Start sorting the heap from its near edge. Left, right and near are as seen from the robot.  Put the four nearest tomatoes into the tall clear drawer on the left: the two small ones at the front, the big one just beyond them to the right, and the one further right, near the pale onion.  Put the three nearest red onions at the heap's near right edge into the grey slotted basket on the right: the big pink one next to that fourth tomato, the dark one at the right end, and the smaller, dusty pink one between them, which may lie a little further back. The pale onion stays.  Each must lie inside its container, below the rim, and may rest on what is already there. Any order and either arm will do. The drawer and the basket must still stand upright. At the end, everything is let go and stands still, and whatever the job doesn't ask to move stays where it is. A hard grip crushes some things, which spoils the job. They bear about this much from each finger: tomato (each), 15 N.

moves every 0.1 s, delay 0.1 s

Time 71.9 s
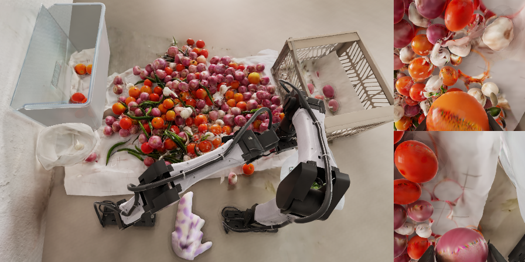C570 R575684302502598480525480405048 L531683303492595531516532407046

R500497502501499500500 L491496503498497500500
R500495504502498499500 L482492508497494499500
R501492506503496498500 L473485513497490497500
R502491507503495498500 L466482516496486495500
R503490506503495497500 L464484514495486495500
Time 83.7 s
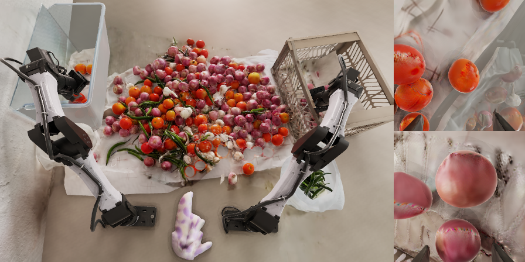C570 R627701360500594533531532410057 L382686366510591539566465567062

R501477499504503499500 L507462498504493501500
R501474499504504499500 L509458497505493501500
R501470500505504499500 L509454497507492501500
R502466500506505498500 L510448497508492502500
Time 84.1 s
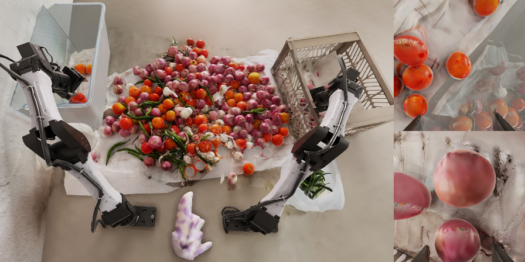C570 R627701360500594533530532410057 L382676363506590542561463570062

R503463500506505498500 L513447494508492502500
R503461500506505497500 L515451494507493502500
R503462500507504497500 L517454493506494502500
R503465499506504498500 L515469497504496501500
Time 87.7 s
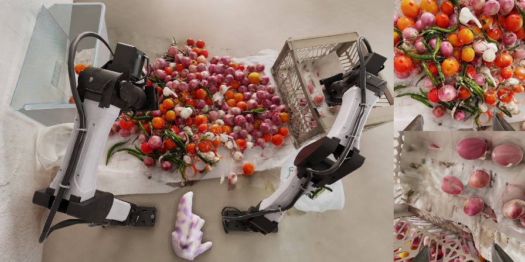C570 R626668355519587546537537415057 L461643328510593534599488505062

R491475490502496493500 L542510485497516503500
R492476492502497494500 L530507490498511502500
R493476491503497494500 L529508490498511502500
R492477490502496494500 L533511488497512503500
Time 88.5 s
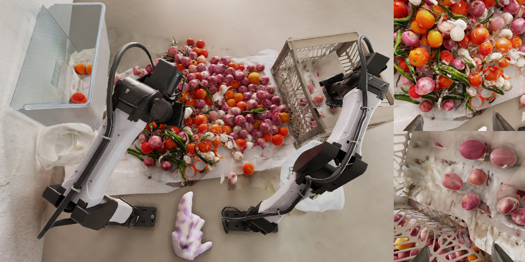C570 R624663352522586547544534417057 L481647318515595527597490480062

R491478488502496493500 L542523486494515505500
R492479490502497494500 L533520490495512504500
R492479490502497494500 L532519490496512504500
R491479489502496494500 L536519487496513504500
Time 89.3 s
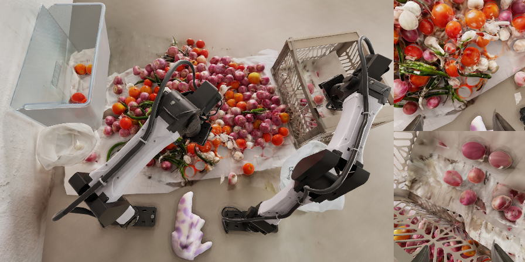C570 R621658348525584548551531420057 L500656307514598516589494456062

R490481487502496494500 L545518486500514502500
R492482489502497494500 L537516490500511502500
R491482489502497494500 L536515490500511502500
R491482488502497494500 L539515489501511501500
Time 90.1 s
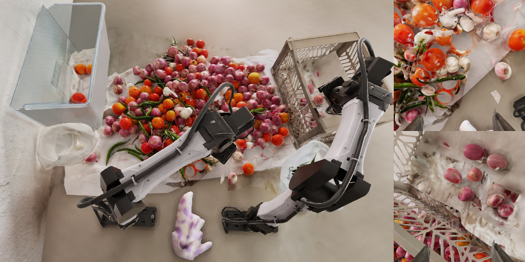C570 R618654343527582550558528423057 L519665297514599510577496436062

R490485487502497494500 L548517484503512499500
R491485489502497494500 L538515487502510500500
R491485489502497495500 L537515488502509499500
R492485489502497495500 L541516489503509498500
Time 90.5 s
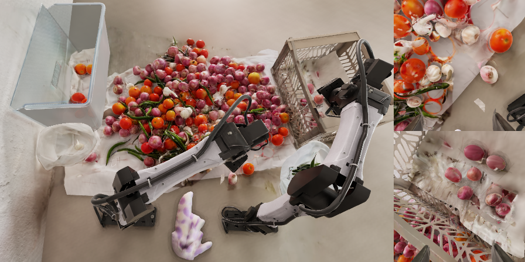C570 R617653341528581551561526425057 L529669292515598510570496428062

R491486488502497494500 L546519484504511498500
R492487489502498495500 L537518486503509499500
R492486489503498495500 L535520488502508499500
R492487489503498495500 L534521491503507498500
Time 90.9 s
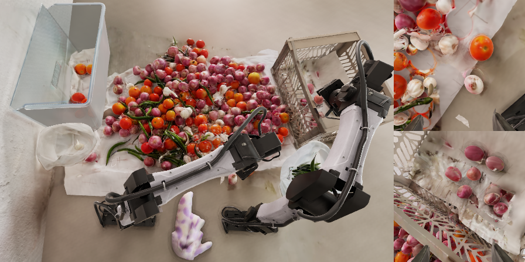C570 R616651339529580552563525426057 L539674287518598510563496422062

R492488489502498495500 L535524490503507499500
R492488490502498495500 L531524489502507500500
R493489492502498496500 L523518492501505500500
R493490492502498496500 L519516496502503500500
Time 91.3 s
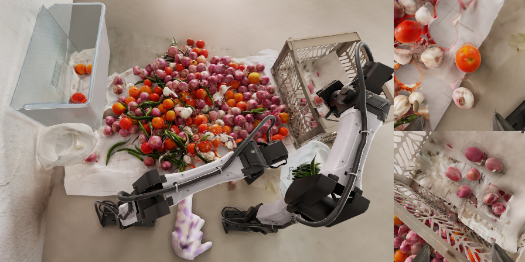C570 R615650338531579553565523427057 L546680284520597510558497419062

R494490492502499496500 L517515498502503499500
R493489491502499497500 L516518497
R494489492502499497500 L512521496500502502500
R494489492502499497500 L509524495500502503500
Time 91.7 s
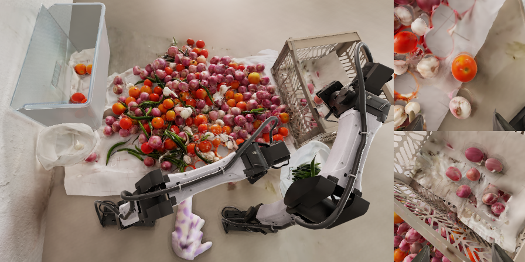C570 R614650337531579553566523428057 L549680285523596512557496418062

R493490492502499497500 L509525495500502503500
R493490491502499497500 L509525494500502503500
R493490491502499497500 L509525494500502503500
R494491492502499497500 L508522494500502503500
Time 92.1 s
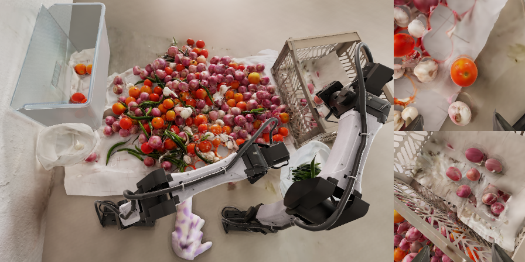C570 R614649337531579553566522428057 L550683285524596512557496418062

R494492493502499497500 L507519494500502504500
R494492493502499497500 L506516494500502503500
R494492494502500497500 L507515494500502503500
R496491495502500498500 L507514494500502503500
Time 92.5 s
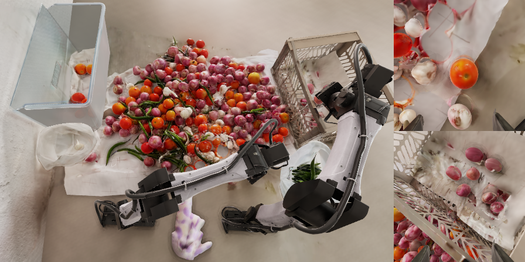C570 R613649336532578554567522429057 L550685285523597512557496418062

R498495497 L507514494500502503500
L506510495
R500503500 L505502498
R501502500 L505496501
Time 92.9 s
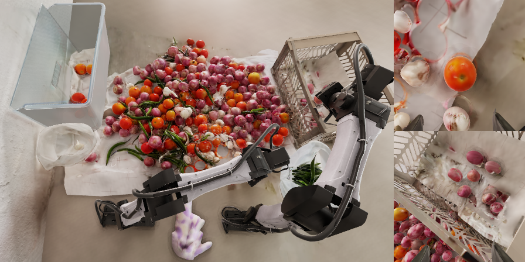C570 R612646335533577555567522429057 L551690283519598511556498417062

L504495502
L503497501
hold
hold
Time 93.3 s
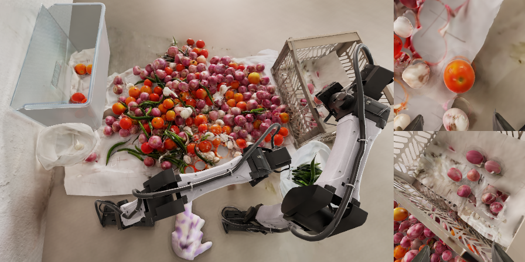C570 R612647335533577555567522429057 L552688284521597511556498417062

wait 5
L501507501
L502514503
L504523505500501500500
L502530505
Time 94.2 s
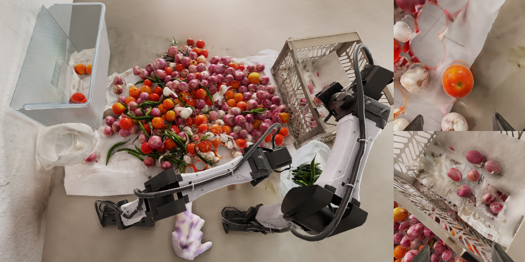C570 R612647335533577555567522429057 L554689284523597512556497417062

L496527503499501503500
L494527502498501503500
L495525503
L495525502
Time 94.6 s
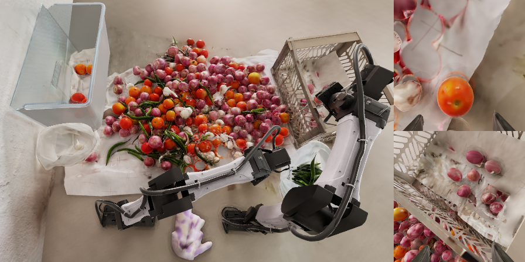C570 R612647335533577555567522429057 L556695285524596513555497416062

L493523500498500504500
L493521500498500504500
L494518501
L495517502
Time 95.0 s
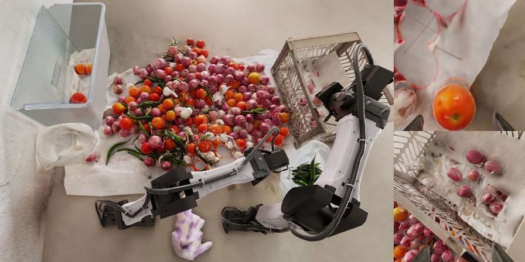C570 R612647335533577555567522429057 L557700285523597512554498416062

L495518502
L494519501
L493519501
L492516501
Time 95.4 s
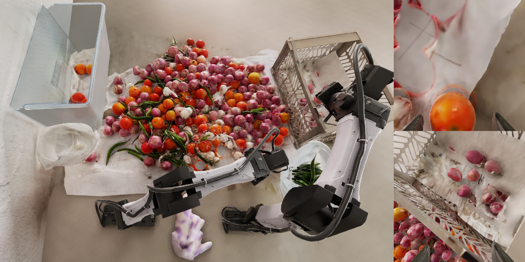C570 R612647335533577555567522429057 L558702286524596512554498416062

L491513501
L491511500
L491510500
L492509501
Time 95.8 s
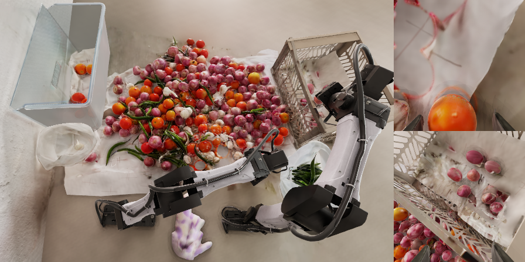C570 R612647335533577555567522429057 L558703286523597512554498416062

L492509501
L493507501
L495504502
L498501502
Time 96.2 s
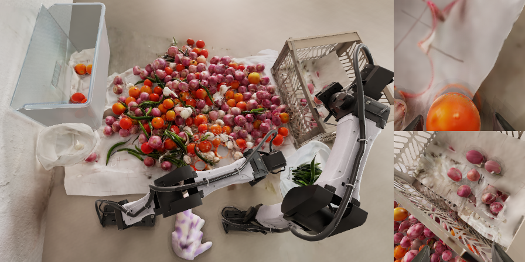C570 R612647335533577555567522429057 L556706285521597512554498416062

hold
hold
hold
L501499500500500499495
L501500500500500499495
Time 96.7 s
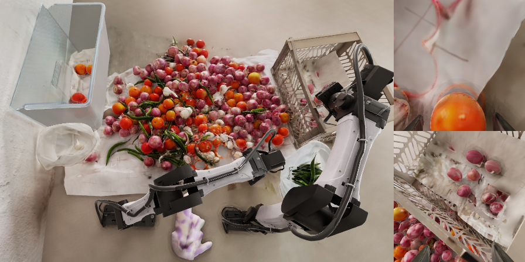C570 R612647335533577555567522429057 L556706286521597512554498416062

L500500500500500500495
L499500500500500500495
L500499500500500500495
L499499500500500500495
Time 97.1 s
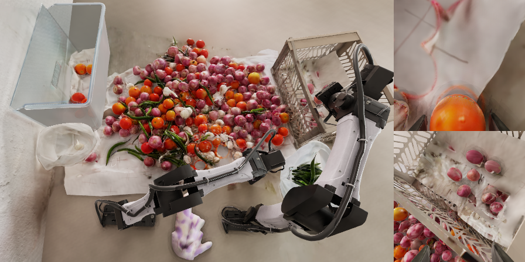C570 R612647335533577555567522429057 L556706286521597512554498416054

L500499500500500500495
L500499500500500500495
L500499500500500500495
L500499500500500500495
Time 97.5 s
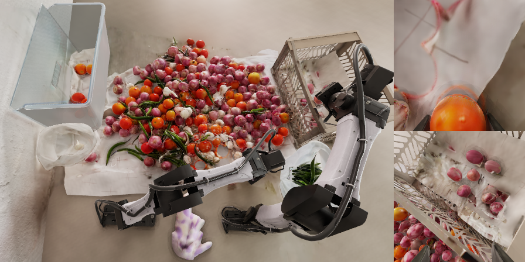C570 R612647335533577555567522429057 L556706286521597512554498416048

L500499500500500500495
L500499500500500500495
hold
hold
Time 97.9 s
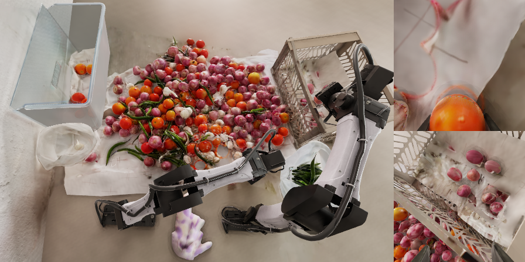C570 R612647335533577555567522429057 L556706286521597512554498416042

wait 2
L500490500500500500495
L500480500500500500495
L502463501500500499495
L508448503501500496495
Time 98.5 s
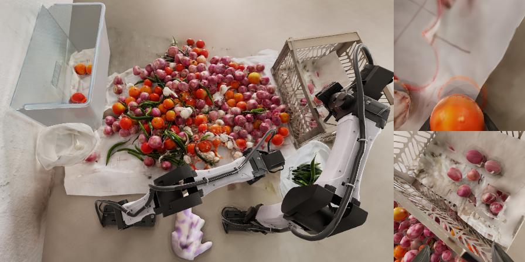C570 R612647335533577555567522429057 L553705285516598510554499416040

L514437505503500493495
L513435505503500492508
L511452504503500493500
L511469504503500493500
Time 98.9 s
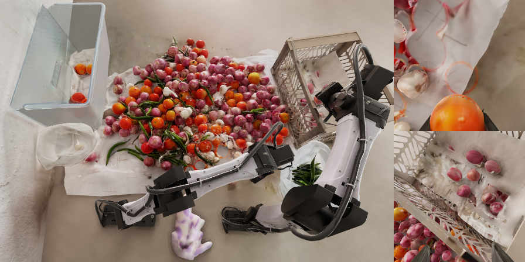C570 R612647335533577555567522429057 L554691285516598509554499416040

L507482502502500495500
L505485502502500496500
L505485502502500496500
L506485502502500496500
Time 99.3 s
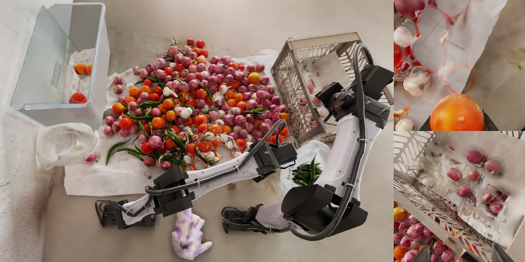C570 R612647335533577555567522429057 L555688286518598510554498416040

L505487502502500496500
L503490501501500497500
L502492500
L502492500
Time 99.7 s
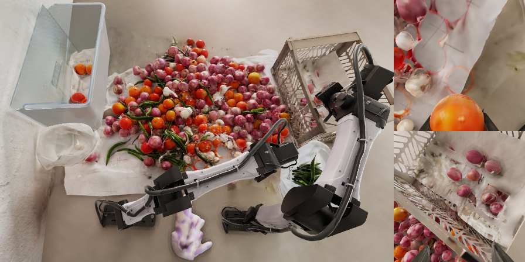C570 R612647335533577555567522429057 L556687286520598510554498416040

L501493500
L500495500
L500498500
hold
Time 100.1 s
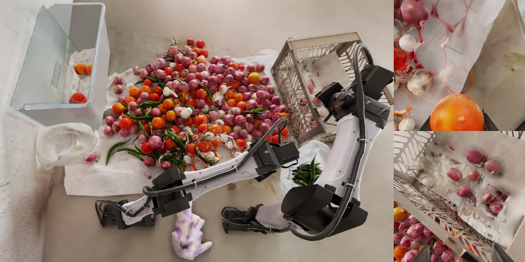C570 R612647335533577555567522429057 L556684286521597511554498416040

L500503500
L500502500
L500502500
L500503500
L500502500
L500502500
L500502500
L500502500
L500502500
L500502500
L500502500
L491498504500499501500
L482495508499497503500
L470489513498496504500
L461484515498495504500
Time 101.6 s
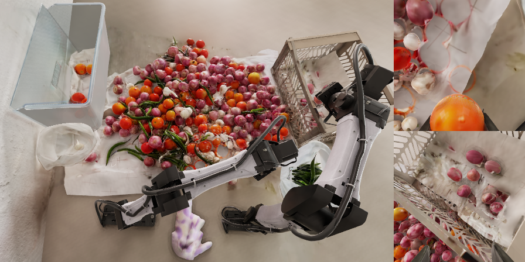C570 R612647335533577555567522429057 L554684288520597511556498417040

L461481514499495503500
L460482512499495503500
L459485511498495504500
L457487512497494505500
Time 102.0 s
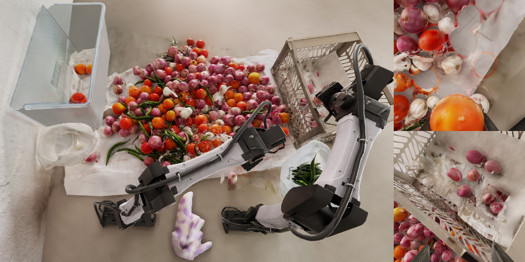C570 R612647335533577555567522429057 L542677294517598511562498421040

L468492508498496504500
L469491508499496503500
L465490507499495503500
L458488510498494503500
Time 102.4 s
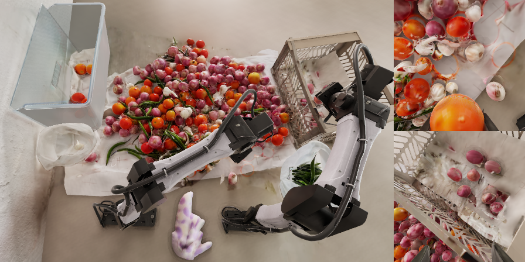C570 R612647335533577555567522429057 L532673299514598511567499426040

L467490509499495502500
L468490508499495502500
L465492506499495502500
L459490509498493503500
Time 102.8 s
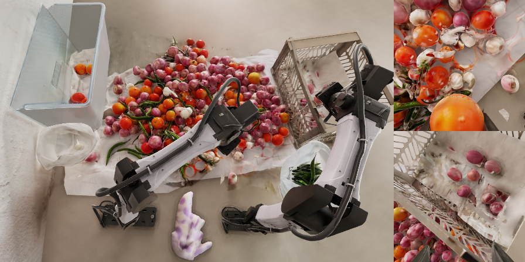C570 R612647335533577555567522429057 L522668304513599512572499431040

L467491506499495502500
L469491506500495501500
L466491506500494501500
L459490510500492501500
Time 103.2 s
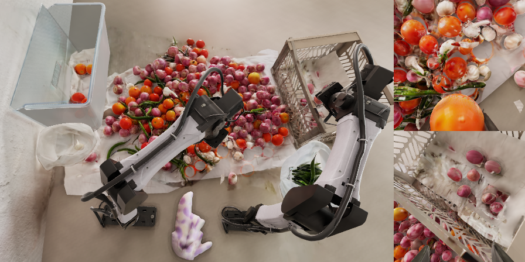C570 R612647335533577555567522429057 L512664309512598513578499437040

L468493506499494501500
L469493505500494501500
L466494505500493501500
L459491508501491501500
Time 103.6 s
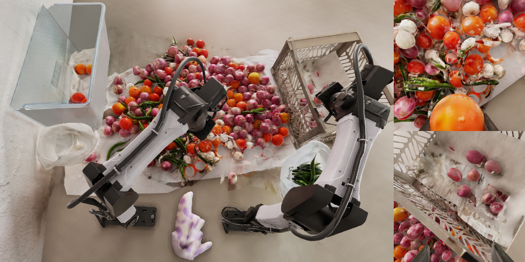C570 R612647335533577555567522429057 L501659314512598516583499444040

L468493504500494501500
L469493504501494501500
L466494505501493501500
L459492508502491501500
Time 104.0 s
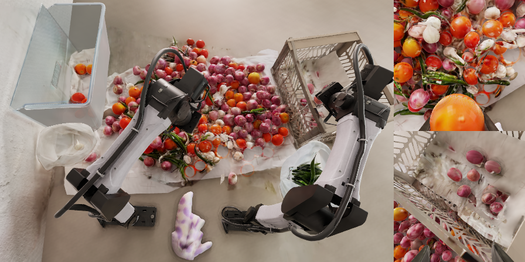C570 R612647335533577555567522429057 L491654318512597520588499453040

L468494504501493501500
L469495503501493502500
L466495504501493502500
L459492507502490502500
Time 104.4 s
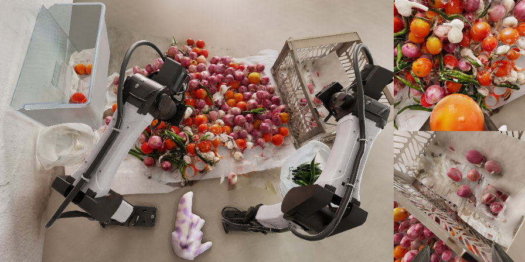C570 R612647335533577555567522429057 L480650322512596525592499462040

L468493504502493502500
L470492504503493502500
L467490506504492502500
L459487509505490502500
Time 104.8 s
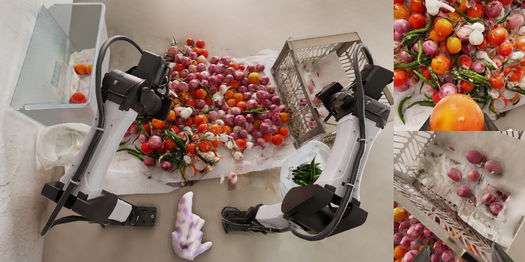C570 R612647335533577555567522429057 L470647325510595529596499471040

L468489506504493502500
L469487507505493502500
L467485507506492502500
L459482509507490502500
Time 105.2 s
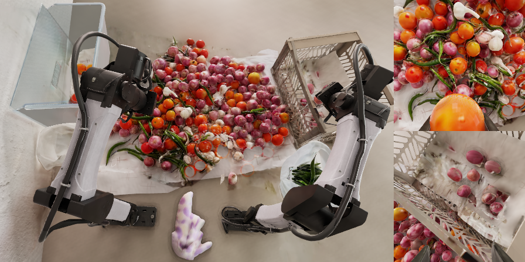C570 R612647335533577555567522429057 L458644328506594533598500482040

L469485506506493502500
L469485506505493503500
L467485508505493503500
L459484510506490503500
